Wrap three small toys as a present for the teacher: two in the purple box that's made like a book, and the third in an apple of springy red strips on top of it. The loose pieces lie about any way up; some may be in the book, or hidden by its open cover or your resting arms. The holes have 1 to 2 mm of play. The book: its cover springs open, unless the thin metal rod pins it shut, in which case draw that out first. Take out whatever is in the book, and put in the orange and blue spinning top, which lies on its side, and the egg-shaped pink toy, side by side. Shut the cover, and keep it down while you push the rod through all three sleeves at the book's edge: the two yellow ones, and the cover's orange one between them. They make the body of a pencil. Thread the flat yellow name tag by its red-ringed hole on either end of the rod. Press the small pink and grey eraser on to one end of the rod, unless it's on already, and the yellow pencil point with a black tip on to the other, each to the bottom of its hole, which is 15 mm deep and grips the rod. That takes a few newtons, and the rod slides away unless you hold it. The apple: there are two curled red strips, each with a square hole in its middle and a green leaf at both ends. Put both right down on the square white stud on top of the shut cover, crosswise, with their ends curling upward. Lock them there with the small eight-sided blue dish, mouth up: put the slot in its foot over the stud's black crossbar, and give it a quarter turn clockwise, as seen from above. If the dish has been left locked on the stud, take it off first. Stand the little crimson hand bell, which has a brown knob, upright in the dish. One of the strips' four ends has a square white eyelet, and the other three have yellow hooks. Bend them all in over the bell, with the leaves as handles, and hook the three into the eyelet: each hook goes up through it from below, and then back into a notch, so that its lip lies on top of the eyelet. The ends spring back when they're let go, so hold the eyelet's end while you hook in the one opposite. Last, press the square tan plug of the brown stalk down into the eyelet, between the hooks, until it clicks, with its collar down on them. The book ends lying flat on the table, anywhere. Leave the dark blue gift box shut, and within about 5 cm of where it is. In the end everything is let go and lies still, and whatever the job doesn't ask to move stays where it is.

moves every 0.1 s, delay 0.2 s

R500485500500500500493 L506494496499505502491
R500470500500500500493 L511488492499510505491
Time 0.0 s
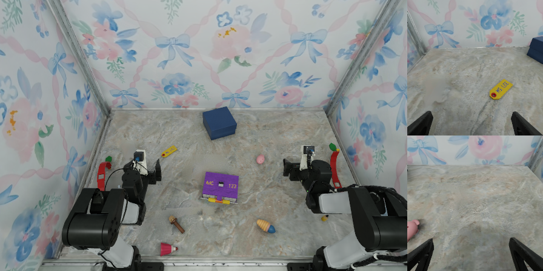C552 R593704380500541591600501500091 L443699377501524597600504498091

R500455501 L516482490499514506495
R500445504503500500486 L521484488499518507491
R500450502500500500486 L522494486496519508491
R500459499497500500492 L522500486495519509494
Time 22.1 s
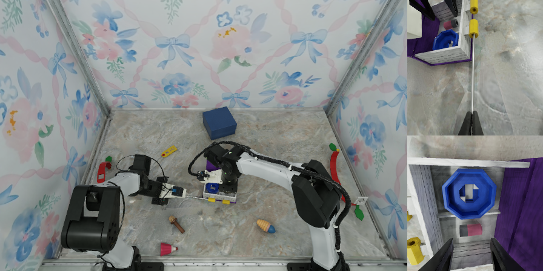C552 R521714354501599513514487598044 L477713345573568511484531406002

R503516501
R503514501
R503513500
R503513500
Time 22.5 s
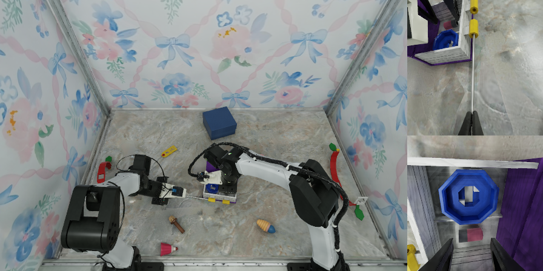C552 R521715354500599513514487598044 L477713345573568511484531406002

R503513500
R503512500
R502508500
R501503500
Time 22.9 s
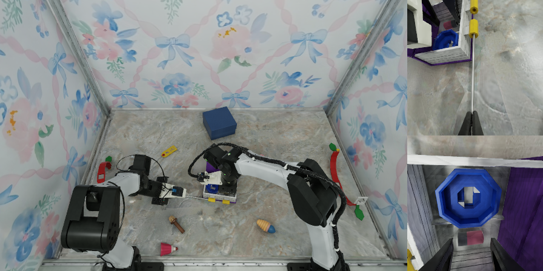C552 R521718354502599512514488598044 L477713345573568511484531406002

R500500500
hold
hold
R500499500500500500482
R500500499500500500482
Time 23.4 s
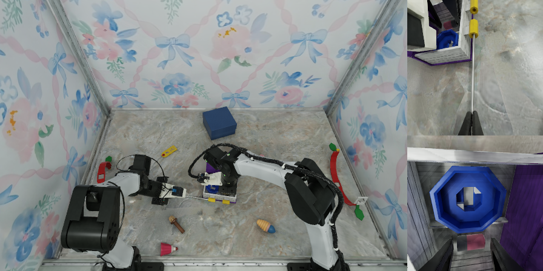C552 R522719354503599511514489598044 L477713345573568511484531406002

R500500499500500500490
R500500499500500500495
R500499500500500500495
R500500500500500500495
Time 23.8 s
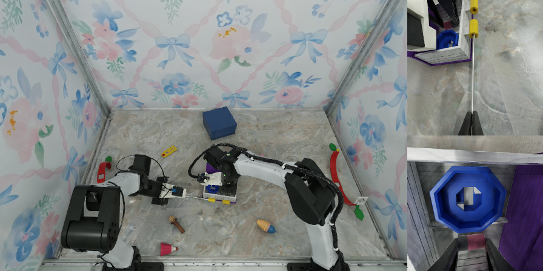C552 R522719354502599511514489598032 L477713345573568511484531406002

R500500499500500500505
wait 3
R500489500
R500478500
R500467500
R498457502
R496451501502499502500
R497448497502498502500
R497446488501491501500
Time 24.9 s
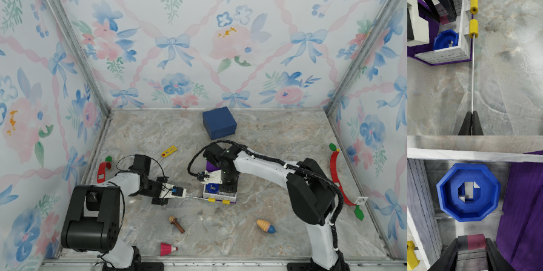C552 R522713354504599510514490598032 L477713345573568511484531406002

R496446482500485501500
R494452475499479500500
R492459470498476500500
R492468468497474500500
